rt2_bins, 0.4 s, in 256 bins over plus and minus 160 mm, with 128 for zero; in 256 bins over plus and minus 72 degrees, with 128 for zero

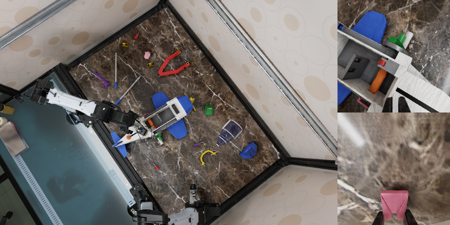R 192 -480 25, -10 -16 -98, 86 -52 0, 22. L 215 16 152, 35 -47 -81, -90 -40 -15, 7. Camera 262 -157 1346, 9 12 -99, 81 -59 0

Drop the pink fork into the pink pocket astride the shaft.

0 148 138 171 129 120 131 254 126 135 134 128 129 128 144
